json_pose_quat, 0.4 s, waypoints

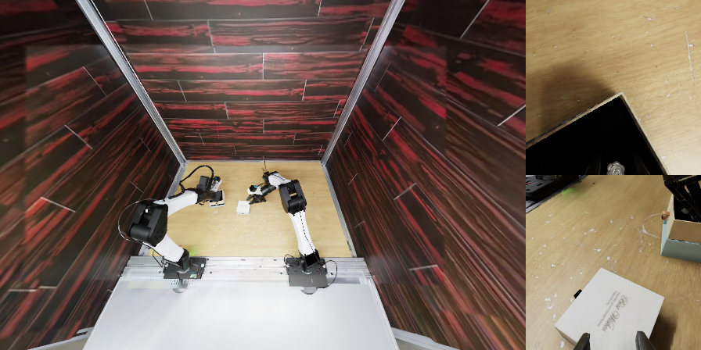R 340 -4 72, -40 83 -39, 90 44 -1, 33. L 384 201 67, 50 -17 -85, -31 -95 1, 22. Camera -110 -93 893, 63 1 -78, 0 -100 -1
{"right": {"position": [0.340, -0.004, 0.072], "rotation": [0.469, -0.446, -0.705, -0.290], "gripper": 0.033}, "left": {"position": [0.384, 0.201, 0.067], "rotation": [0.047, 0.950, -0.150, 0.268], "gripper": 0.022}}

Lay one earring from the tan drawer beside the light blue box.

{"right": {"position": [0.340, -0.004, 0.073], "gripper": 0.032}, "left": {"position": [0.384, 0.201, 0.064], "rotation": [0.045, 0.951, -0.148, 0.267], "gripper": 0.021}}
